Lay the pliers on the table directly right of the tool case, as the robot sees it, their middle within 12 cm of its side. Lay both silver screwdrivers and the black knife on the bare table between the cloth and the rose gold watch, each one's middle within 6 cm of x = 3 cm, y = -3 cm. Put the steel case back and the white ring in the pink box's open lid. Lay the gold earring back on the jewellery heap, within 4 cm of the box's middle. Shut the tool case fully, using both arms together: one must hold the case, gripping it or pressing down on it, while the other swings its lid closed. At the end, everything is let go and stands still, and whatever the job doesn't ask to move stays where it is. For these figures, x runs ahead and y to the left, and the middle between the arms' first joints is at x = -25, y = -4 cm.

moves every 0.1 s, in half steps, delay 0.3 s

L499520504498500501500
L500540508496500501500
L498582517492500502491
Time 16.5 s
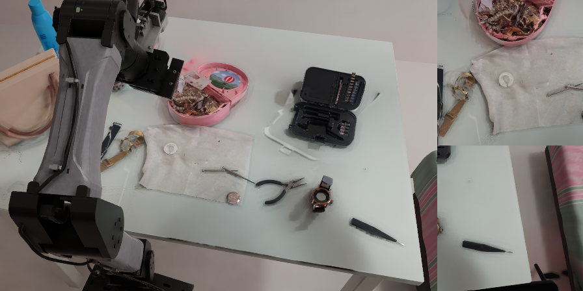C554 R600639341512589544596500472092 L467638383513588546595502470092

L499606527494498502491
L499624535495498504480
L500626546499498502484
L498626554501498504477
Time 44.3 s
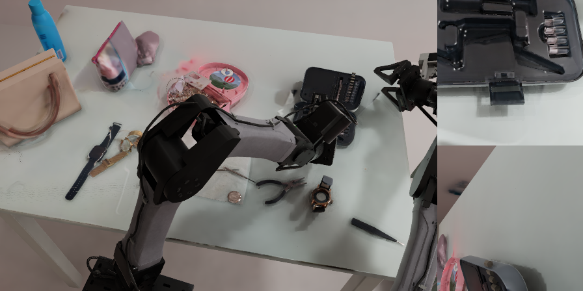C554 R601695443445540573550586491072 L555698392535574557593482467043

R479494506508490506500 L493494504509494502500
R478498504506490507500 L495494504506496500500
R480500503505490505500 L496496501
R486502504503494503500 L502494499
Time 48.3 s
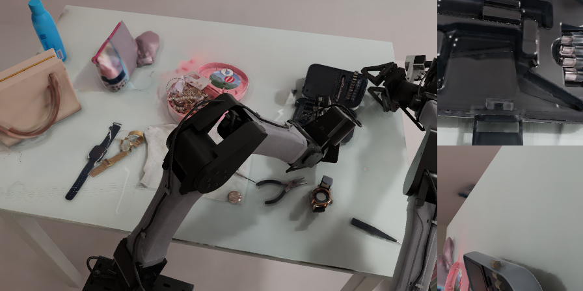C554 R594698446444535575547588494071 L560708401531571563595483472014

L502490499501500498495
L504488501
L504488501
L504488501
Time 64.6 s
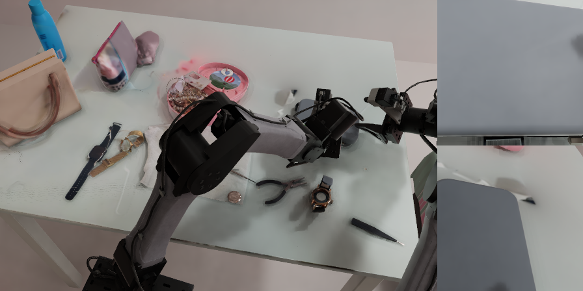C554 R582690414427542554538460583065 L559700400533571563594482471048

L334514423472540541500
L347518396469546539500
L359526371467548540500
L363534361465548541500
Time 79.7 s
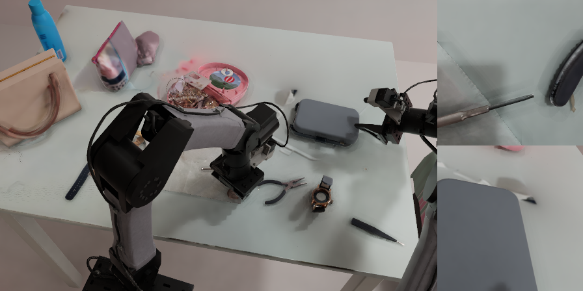C554 R582691413427542553538460584065 L507711368504600505572500431046

L486502487
L486508487
L486508487
L486508487497498505500
L486508487497498505500
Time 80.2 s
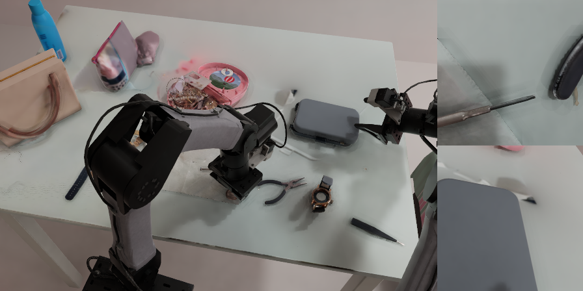C554 R582691413427542553538460584065 L507711367505600505572500431046

L486508487495498505500
L486508487495498505500
L486508487495498505500
L486508487495498505500
L486508487495498505500
L486508487495498505500
L486508487495498505500
L486508487495498505500
L486508487495498505500
L486508487495498505500
L492492492495498505500
L497476497495498505500
L495460495495498505500
L494444493497498505500
L495440495
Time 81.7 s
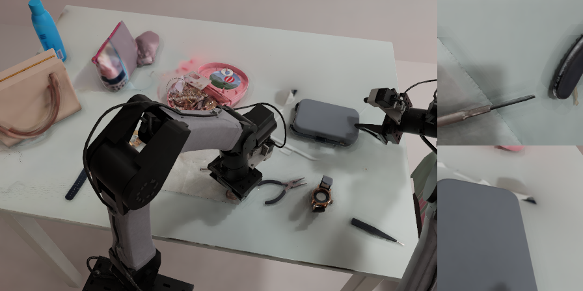C554 R582691413427542553538460584065 L507711367505600506572500431046

L500438500
L506442507507500496500
L511444511509500494500
L514448515511500493500
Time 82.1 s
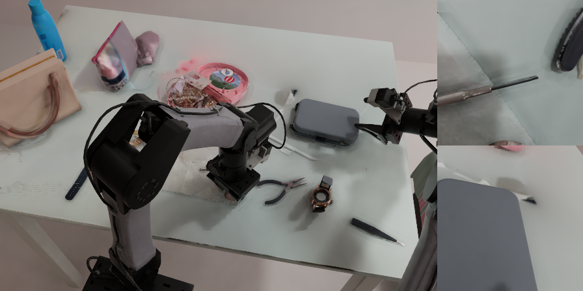C554 R582691413427542553538460583065 L504709365500600500573500431046

L515450517511500493500
L515450517510500491500
L515450519512500491500
L514458515511500493500
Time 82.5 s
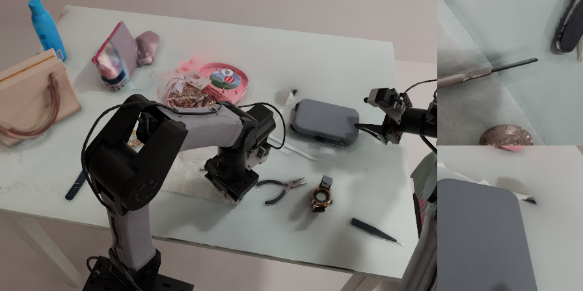C554 R582691413427542553538460583065 L503708363499600499573500431046

L506476509505500496500
L501494502
L498502499
hold
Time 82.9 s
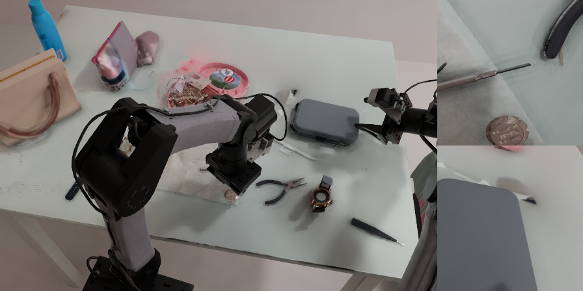C554 R582691413427542553538460583065 L505702366503600504573500431046

hold
hold
hold
hold
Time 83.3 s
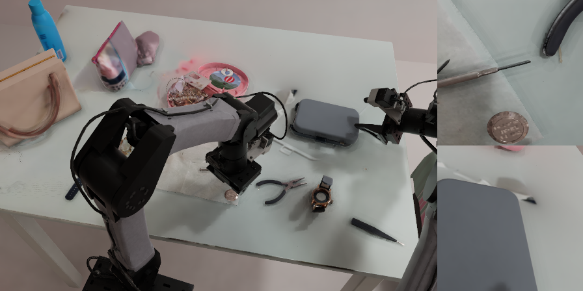C554 R582691413427542553538460583065 L505702366503600503573500431046

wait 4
L500514500
L498526499
L495538497
L493550496
L490550494
L496542499
L499534502
L499534502
L496536499
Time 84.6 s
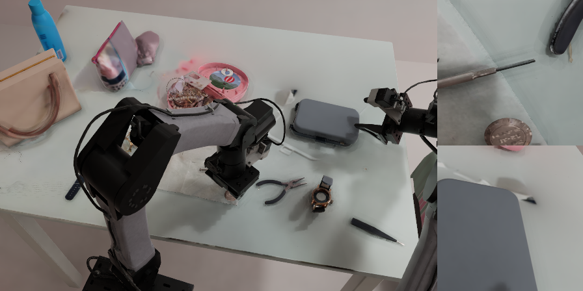C554 R582691413427542553538460583065 L504706365501600502573501431046

L493536498
L493530498
L495524497
L495520497
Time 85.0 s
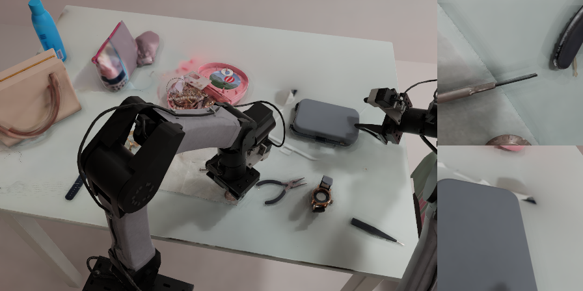C554 R582691413427542553538460583065 L505708365502600503573501431046

L493520496
L493520496
L493520496
L493516498
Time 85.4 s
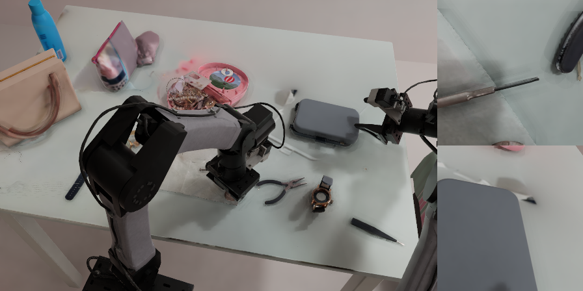C554 R582691413427542553538460583065 L505709365502600503573501431046

L498510499
L495508497
L495508497
L495508497
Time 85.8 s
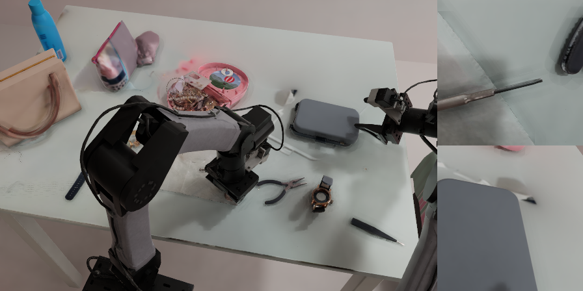C554 R582691413427542553538460583065 L504711365502600503573501431046

L495508497
L495508497
L495508497
L495508497
L495508497
L495508497
L495508497500498500495
L495508497500498500495
L495508497501498502492
L495508497501498502492
L495508497501498502492
L495508497501498502492
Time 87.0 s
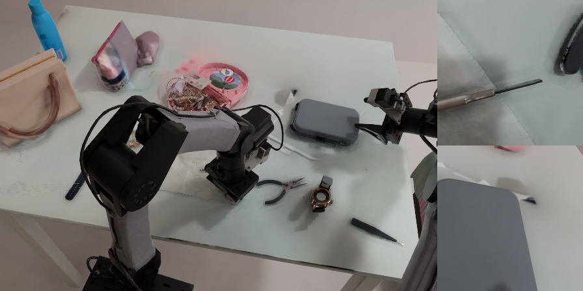C554 R582691413427542553538460583065 L504711365503600503573500431041

L493508498501498502492
L493508498499498502492
L493508498499498502492
L493508498499498502495
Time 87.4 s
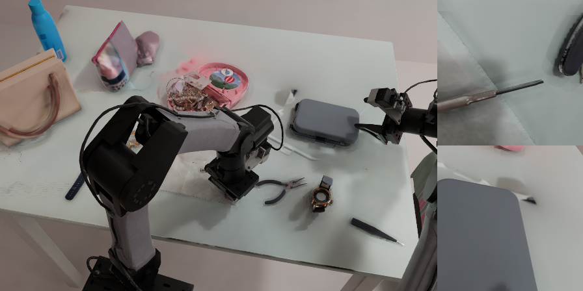C554 R582691413427542553538460583065 L505711365503600503573500431032

L493508498499498502506
L493496498
L493484498
L493462496
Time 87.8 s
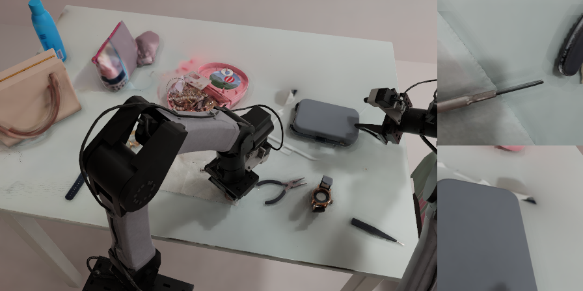C554 R582691413427542553538460583065 L505711365504600503573500431031

L496442499
L496430499
L500422500
L502434499
L499448498
L499460496
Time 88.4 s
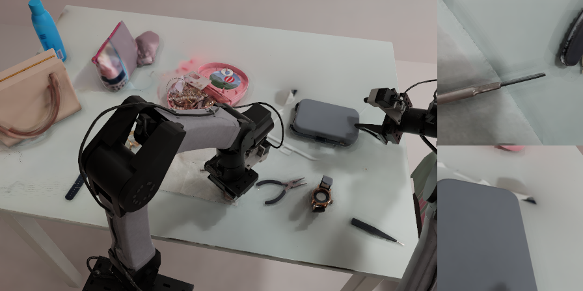C554 R582691413427542553538460583065 L504708365502600503573500431031

L499460498
L502460501
L502460501
L504466501
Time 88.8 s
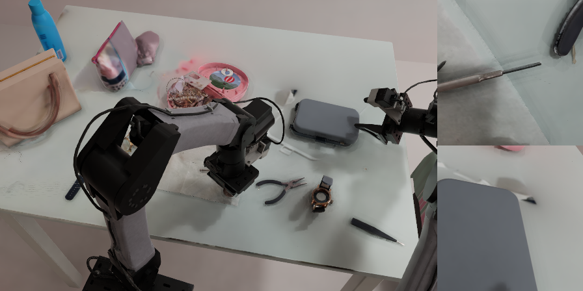C554 R582691413427542553538460583065 L504706365502600502573501431031

L499478498
L499494496
hold
hold
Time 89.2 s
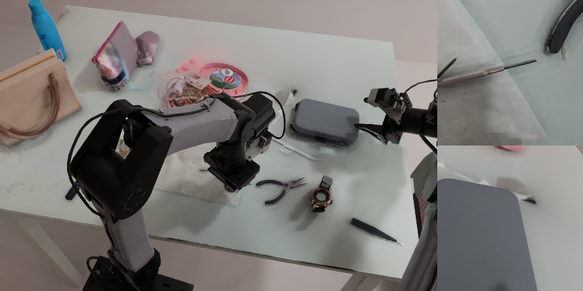C554 R582691413427542553538460583065 L504701366503600504573501432031

hold
hold
hold
hold
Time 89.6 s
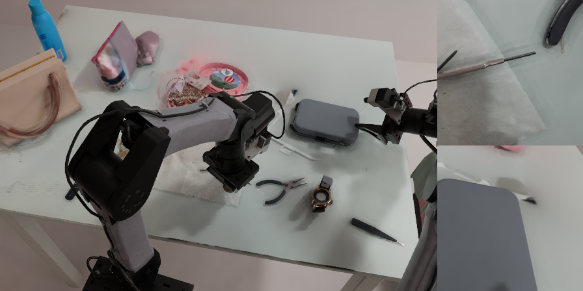C554 R582691413427542553538460583065 L504700365502600503573501432031

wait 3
L503494520503500497500
L502484539505498496500
L503470574509498494500
L502462597509500494500
L499460616511502493500
L498460623511502493500
L497466627510504491500
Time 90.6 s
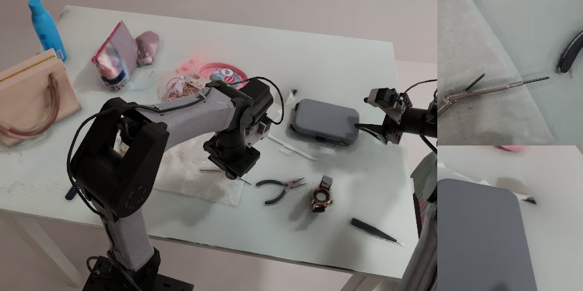C554 R582691413427542553538460583065 L505696374506599509576501434031

L502472628510506491500
L505484631509506489500
L509494632509506487500
L510512634508506485500
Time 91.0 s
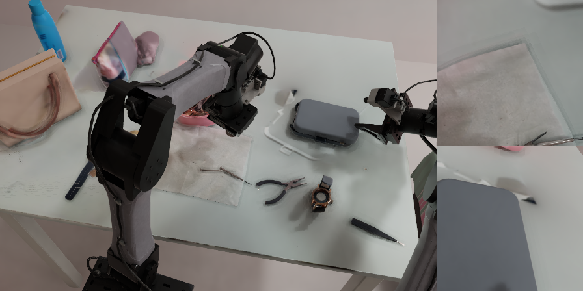C554 R582691413427542553538460583065 L505687398511597520579504438031

L512528636508506485500
L513548633510506485500
L515560633510506485500
L517566632512506484500
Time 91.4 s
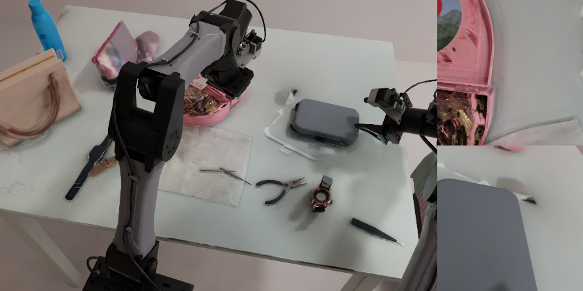C554 R582691413427542553538460583065 L505684422516595528580504440031

L521562637518504483500
L519564599517506485500
L519566561511506489500
L519558530508508490500
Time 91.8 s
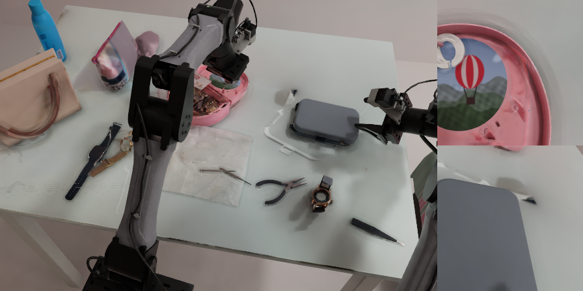C554 R582691413427542553538460583065 L505693442519593531582503442031

L521554523508508492500
L517548516506508492500
L514540513505508495500
L513532511505508495514
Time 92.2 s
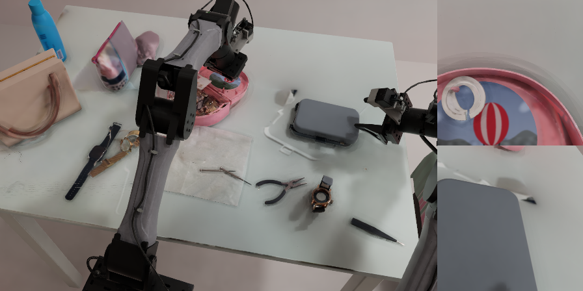C554 R582691413427542553538460583065 L505700451522591535582502443031

L513530509503508495511
L512532507501508496507
L512530505501508496500
L509530504501506496500
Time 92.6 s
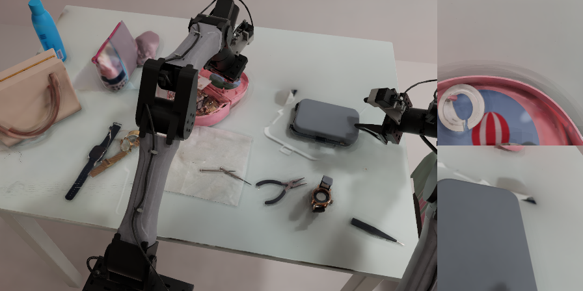C554 R582691413427542553538460583065 L506702452523590537582503443039

L505522503
L504510505
L502498506
L499494504
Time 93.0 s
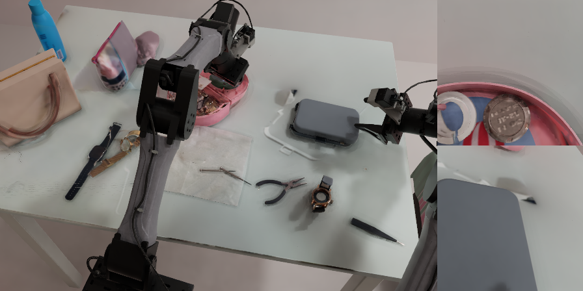C554 R582691413427542553538460583065 L507705452525590536580501440043

L499494502
L498496501
L498496501
L498496501
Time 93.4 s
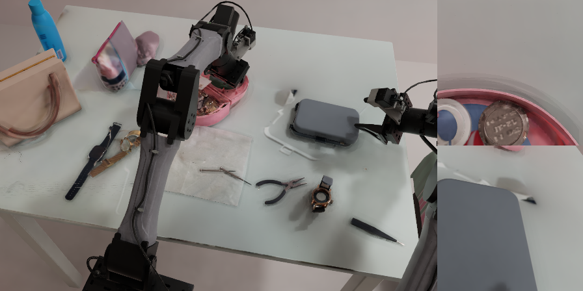C554 R582691413427542553538460583065 L507707453526589536580501440043

L498496501
L500496500
L500496500
L500496500
L500496500
L500496500
L500496500
R496482501500504500500 L500478500
R493462498499508502500 L500458500
R469450492492534508500 L496424493502500499500
R449438489487560512500 L491406482501502502500
R430444494483582515500 L475396453495510505500
R428446518486596516500 L462370436496518509500
R441456526486608518495 L443362406493528512495
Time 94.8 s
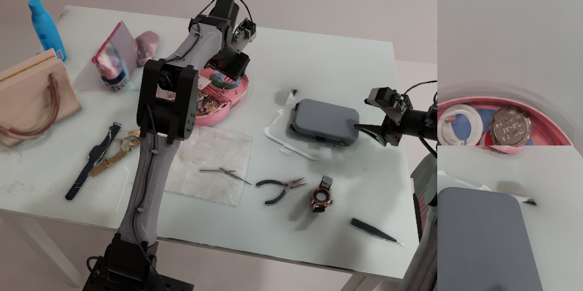C554 R580689409430543557546466582065 L508701454527588538580502440043

R459464524485620521495 L431360384492538517495
R475468513485626523492 L422392359487546520492
R484472502485630523492 L417438340480552524492
R492480488485632523492 L415486332474556526492
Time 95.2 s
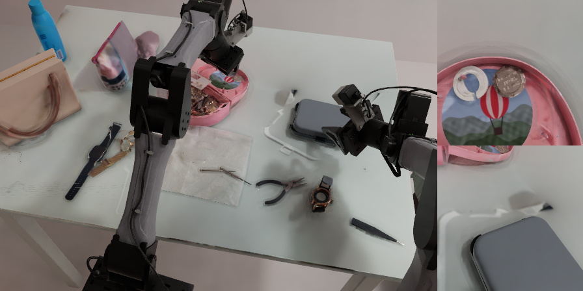C554 R562686403450549571574481565062 L502689447525591533575503434040

R499492473484634523493 L415510332472556526492
R505508451479634522492 L421518345475554523492
R508508444478634518495 L428516358481552522494
R510504439481634515495 L442508387486544518500
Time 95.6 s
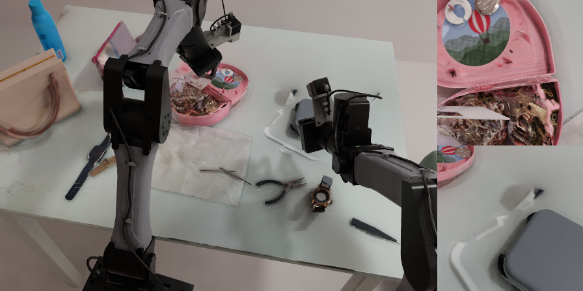C554 R549684400484557581597494524050 L488679428521595522558506419028

R510522429476632513500 L452502409490536517500
R513546409469630508500 L468494442495524512500
R515556394466628505500 L478492456494514510500
R515548388467620501500 L485488467496508507500
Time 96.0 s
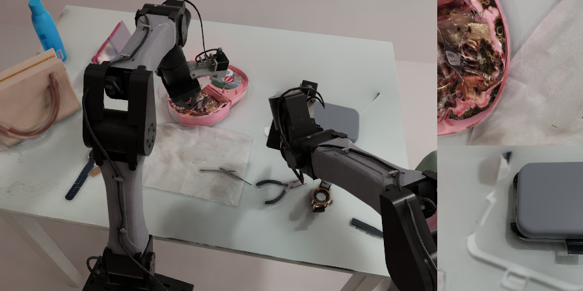C554 R540684392516568572595508471042 L478684410516598508539501408021

R517540388470610496500 L485488469496504507500
R525528400475590490500 L487488468496502507500
R522522413476572490500 L487488468496502507500
R524514435482546488500 L490488472495502505500
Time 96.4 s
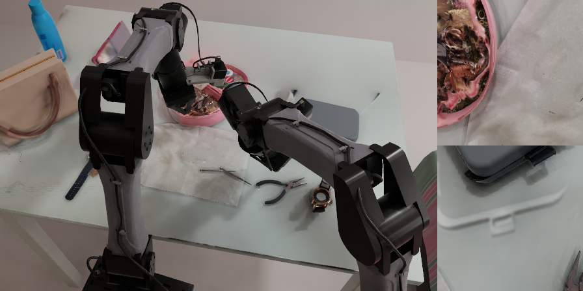C554 R533691382537582543565510424041 L477685408515599507532502405021

R521510455488526485500 L494492477495502504500
R521508469491514484500 L496498485
R517506479493506483500 L497504490
R516506483493502483500 L501504496
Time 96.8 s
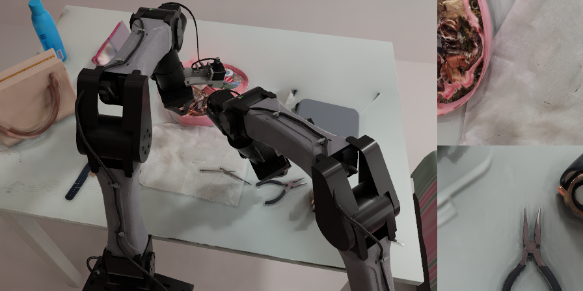C554 R533693372545587521536504407041 L475683405513599507531503405021

R515506486493500483500
R514506490493500483500
R514502496496500486500
R513496501501500489500
